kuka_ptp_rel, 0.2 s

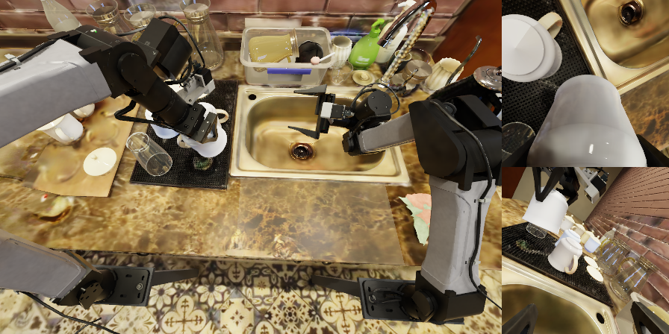R joints 11 140 72 86 -75 -22, 444 -99 287, 7 99 9, 79 -11 61, 91. L joints -28 102 90 -60 9 -4, 343 144 322, 19 -25 -95, -44 -89 15, 86. Camera 56 0 734, 43 3 -90, 4 -100 -2

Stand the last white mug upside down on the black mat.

R: PTP_REL {A1 -0.05, A2 -0.48, A3 -0.29, A4 -0.91, A5 0.07, A6 -0.81}
R: GRIP(92.0)
L: PTP_REL {A1 -0.20, A2 2.87, A3 1.17, A4 -1.67, A5 -2.06, A6 -0.75}
L: GRIP(45.3)
